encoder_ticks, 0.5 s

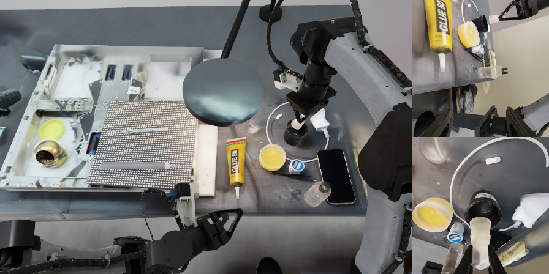R joints 12 126 117 -87 2 -22, 393 -229 116, -9 -5 -99, 56 -83 0, 18. L joints -76 89 18 52 -21 -80, 147 -37 96, 56 -77 -30, -8 -41 91, 61. Camera -1 4 710, 49 2 -87, 1 -100 -2
2188,3478,3382,1056,2071,1802,18,1178,3062,2258,2638,1805,1143,61

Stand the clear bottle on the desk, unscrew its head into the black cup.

2188,3478,3382,1056,2071,1802,0,1178,3059,2256,2626,1811,1140,62
